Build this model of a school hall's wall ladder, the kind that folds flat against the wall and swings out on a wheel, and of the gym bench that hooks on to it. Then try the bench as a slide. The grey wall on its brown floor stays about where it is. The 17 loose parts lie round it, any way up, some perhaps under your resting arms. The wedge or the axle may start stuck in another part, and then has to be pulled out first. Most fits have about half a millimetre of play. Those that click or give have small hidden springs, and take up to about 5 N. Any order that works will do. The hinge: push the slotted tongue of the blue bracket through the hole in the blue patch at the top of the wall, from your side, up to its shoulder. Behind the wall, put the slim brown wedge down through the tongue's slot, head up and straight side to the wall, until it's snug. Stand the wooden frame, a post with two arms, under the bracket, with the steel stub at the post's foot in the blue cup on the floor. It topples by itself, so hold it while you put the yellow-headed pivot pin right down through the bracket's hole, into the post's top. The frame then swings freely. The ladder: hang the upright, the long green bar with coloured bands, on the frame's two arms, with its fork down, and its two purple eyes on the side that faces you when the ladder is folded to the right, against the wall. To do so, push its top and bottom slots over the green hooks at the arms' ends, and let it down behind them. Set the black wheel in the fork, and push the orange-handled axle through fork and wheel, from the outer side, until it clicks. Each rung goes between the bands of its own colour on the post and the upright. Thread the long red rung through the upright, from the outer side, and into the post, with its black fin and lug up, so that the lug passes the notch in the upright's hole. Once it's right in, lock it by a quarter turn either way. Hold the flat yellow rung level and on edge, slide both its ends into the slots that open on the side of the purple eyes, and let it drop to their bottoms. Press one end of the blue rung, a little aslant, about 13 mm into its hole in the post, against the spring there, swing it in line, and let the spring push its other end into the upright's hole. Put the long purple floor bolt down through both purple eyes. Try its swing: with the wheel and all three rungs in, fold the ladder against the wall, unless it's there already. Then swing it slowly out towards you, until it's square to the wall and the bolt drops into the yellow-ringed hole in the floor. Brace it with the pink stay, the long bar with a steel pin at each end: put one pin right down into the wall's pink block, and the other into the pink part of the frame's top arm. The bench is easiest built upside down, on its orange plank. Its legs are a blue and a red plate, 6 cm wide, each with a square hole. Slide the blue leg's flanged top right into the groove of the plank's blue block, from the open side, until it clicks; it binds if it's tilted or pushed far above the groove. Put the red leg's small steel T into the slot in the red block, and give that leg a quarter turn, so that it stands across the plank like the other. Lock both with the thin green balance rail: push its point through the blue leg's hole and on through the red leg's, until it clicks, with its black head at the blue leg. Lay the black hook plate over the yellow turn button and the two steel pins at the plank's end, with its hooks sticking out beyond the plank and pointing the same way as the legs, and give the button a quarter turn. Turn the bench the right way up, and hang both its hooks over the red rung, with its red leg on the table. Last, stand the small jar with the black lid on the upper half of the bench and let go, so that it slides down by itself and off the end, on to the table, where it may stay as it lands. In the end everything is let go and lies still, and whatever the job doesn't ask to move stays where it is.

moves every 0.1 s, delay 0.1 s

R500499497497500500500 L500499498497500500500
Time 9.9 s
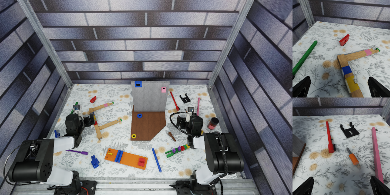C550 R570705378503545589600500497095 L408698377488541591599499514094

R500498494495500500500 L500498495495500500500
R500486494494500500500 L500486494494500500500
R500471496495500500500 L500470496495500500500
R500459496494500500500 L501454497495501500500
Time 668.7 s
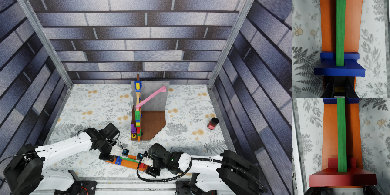C550 R505719306444582513523499597067 L461712316522598498479503402025

R502502501500500499520 L503499498499500498540
L506498496497501496529
R501502498 L506498495497501496524
R501502498 L506498495497501496511
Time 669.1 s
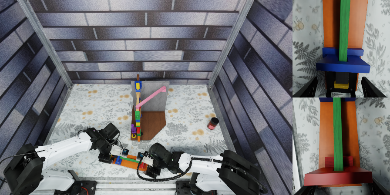C550 R506719307445582515524499597086 L460713317520598500480504402082

R501502498 L506498496497501496500
R501502498 L506498495497501496500
R501502498 L502491492495501497500
R501502498 L497484489494502498500
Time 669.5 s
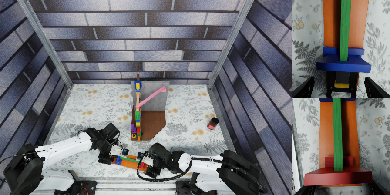C550 R506719307445582515524499597086 L460713317519598500480504402083

R501502499 L499472493496501495500
R501502499 L503462500499501490500
R501502499 L509453507503500483500
R501502499 L513448511505500478500
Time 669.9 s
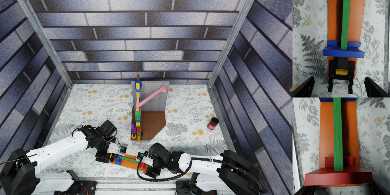C550 R506719307445582515524499597086 L458703319522597504483508402083

R501502499 L516439514509500471500
R501502499 L518432517513500467500
R507500496499499497500 L517426518517501465500
R514498493498499496500 L518422519520502464500
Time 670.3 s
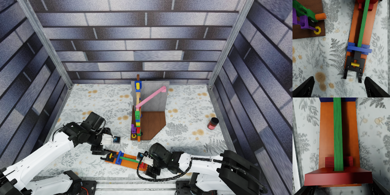C550 R506719307445582514524499597086 L458685326543588521496525403083

R518491492498499496500 L518419520523504464500
R518484493 L518415520526506464500
R517479494499500499500 L516411518530509466500
R514473496499501500500 L514407516533510467500
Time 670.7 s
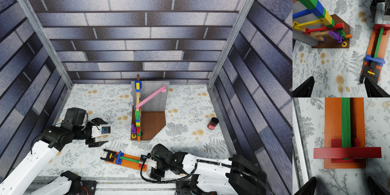C550 R514718302453588510522501598086 L457664333563565542512546412083

R504459502499503499500 L512407512534512470500
R494448507499505498500 L509407508535513472500
R472446515499505492500 L506413504533514476500
R458453520498505486500 L504418500532514479500
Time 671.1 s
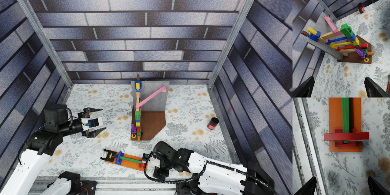C550 R515706303459591508524502597086 L456643339575534557525565428083

R447471520498504481500 L503428495530514484500
R446487520498503479500 L501435492528514487500
R451496517499502482500 L500446490524512491500
R452501516500501485500 L500455490521511494500
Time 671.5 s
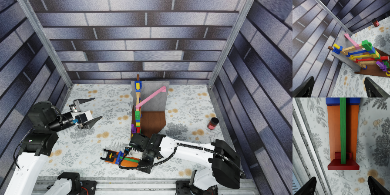C550 R498702307486599501522502598086 L453627342579511560532576443083

R458506514500501488500 L503467489516510496500
R461509512500501491500 L504476489512509498500
R465507511501502495500 L504482490509509499500
R467506511502502498500 L503486491508508499500
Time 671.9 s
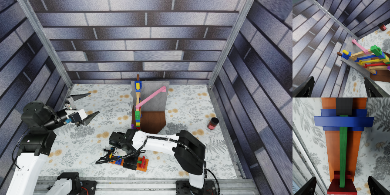C550 R487708310502600498520502598086 L452621341581504559533579449083

R474502509502503501500 L504487491507507500500
R479500508503503503500 L505488491507507500500
R484498507503503504500 L505490492506507500500
R484496507503503505500 L505490492506507500500
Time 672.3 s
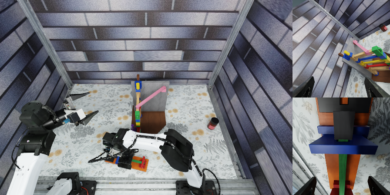C550 R484710311507600497520502598086 L452620341581502559534580450083

R483496507503502506500 L505491491505507500500
R483496507504502506500 L505491491505506500500
R484495507504502506500 L504492492505506500500
R484495507504502506500 L504492492505506500500
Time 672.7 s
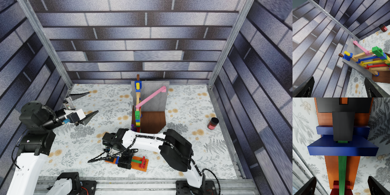C550 R483711311507600497520502598086 L452620341581502558534580450083

R484495507503502506500 L504492493505506500500
R484495507503502506500 L505492493505506500500
R484495506503502506500 L505493492505506500500
R485495506503502506500 L505493492505506501500
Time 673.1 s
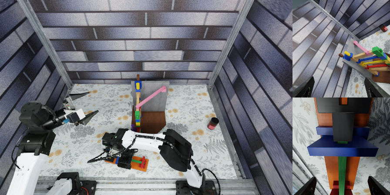C550 R483711311507600497520502598086 L452620341581502558534580450083

R485495506503502506500 L505493493505506501500
R484495507503502506500 L504493493505506501500
R484495507503502507500 L505493493505506501500
R484495507503502507500 L505493492505506501500
R484495506503502507500 L505493492505506501500
R484495506503502507500 L505493492505506501500
R484495507503502507500 L505493492505506501500
R484495507503502507500 L505493492505506501500
R484495507504502507500 L504493493505506501500
R484495507504502507500 L503493494505504500500
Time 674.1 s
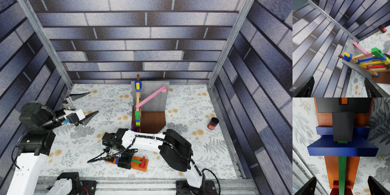C550 R483711311508600497520502598086 L452620340583501556532581450083

R484495507503502507500 L502494496504503500500
R484496506503502507500 L501495498503501500500
R484495506503502507500
R484496506503502507500 L500498499
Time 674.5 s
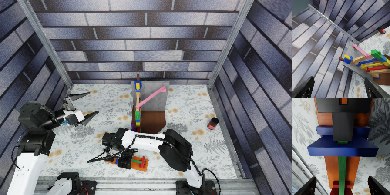C550 R483711311508600497520502598086 L453618339584500554531582452083

R484495507503502507500 L500498499
R485495507503502507500
R484495507504502507500
R484495507504502507500
R484495507503502507500
R487495506503502506500
R489495505503502504500
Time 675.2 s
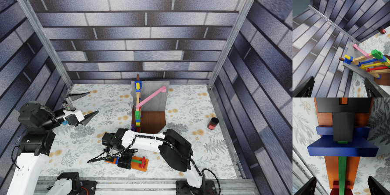C550 R483711311508600497520502598086 L453618339584500554531582452083

R489495505503502504500
R488495505503502505500
R486496506503502506500
R485496506503502506500
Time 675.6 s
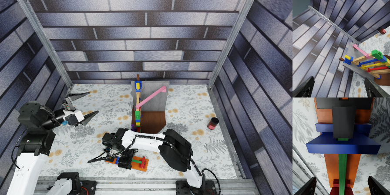C550 R484710311509600496520502598086 L453618339584499554531582453083

R484496506503502507500
R483496507503502507500
R483496507504502507500
R482496507504502508500
R481496507504502508500
R481496507504502508500
R481496507504502508500
R481496507504502508500
R481496508504503508500
R483496507503502507500
R487496505502502505500
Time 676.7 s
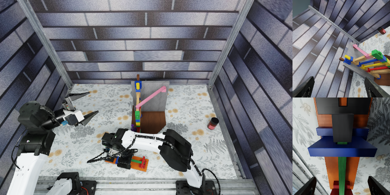C550 R482710312506600498521501598086 L453618339584499554531582453083

R491497504502501504500
R492498504502501504500
R493498503501501503500
R494498503501501503500
R495498503
R494498503501501503500
R494498503501501503500
R494498503
R494498503501501503500
R494498503501501503500
R495498502
